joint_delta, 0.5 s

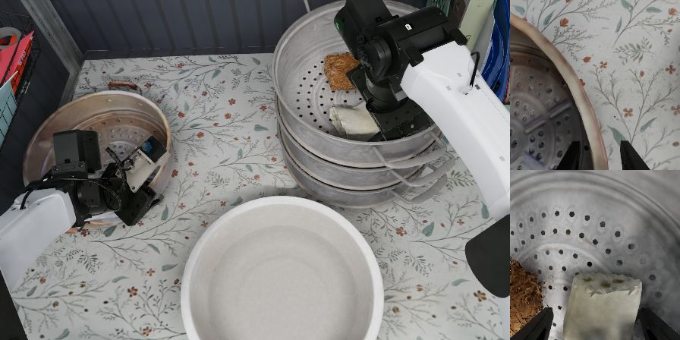R joints 27 128 134 -81 17 88, 453 -129 187, 35 -15 -92, -85 -47 -25, 81. L joints 8 91 51 -24 19 46, 359 293 62, 46 -28 -84, -64 -76 -10, 38. Camera 3 1 793, 48 11 -87, 6 -99 -10

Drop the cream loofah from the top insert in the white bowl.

R499502506493494500445 L500500500501500500465
